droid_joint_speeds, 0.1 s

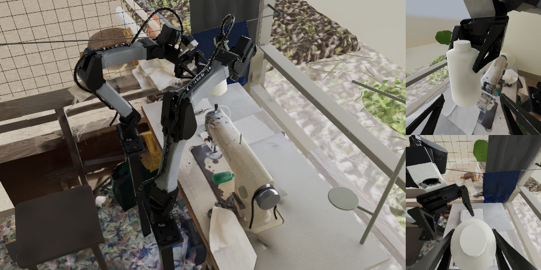R joints 27 110 123 -59 -55 -39, 340 97 374, -1 91 -41, 100 1 -2, 61. L joints 12 61 56 -22 67 25, 294 137 336, 54 -82 -18, -84 -55 1, 93. Camera -159 -1008 1100, 28 69 -66, 93 -37 0

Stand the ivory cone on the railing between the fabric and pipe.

[0.00, 0.00, 0.00, 0.00, 0.00, 0.00, 0.45, -0.30, 0.14, 0.01, 0.25, -0.30, -0.14, 0.00]
